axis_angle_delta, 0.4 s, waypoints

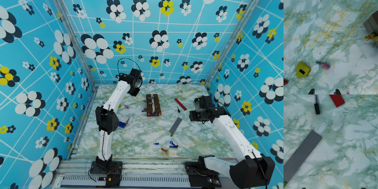R 280 -284 171, 43 0 -90, 0 -100 0, 57. L 465 152 211, 41 3 -91, -47 -85 -23, 23. Camera -118 69 883, 64 1 -77, 1 -100 -1

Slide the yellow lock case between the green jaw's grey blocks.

right position: 0.1 0.1 -1.1; rotation: -0.10 0.98 0.17 1.3; gripper: 5.7
left position: 0.7 5.2 -2.4; rotation: -0.36 0.48 -0.80 15.3; gripper: 2.5
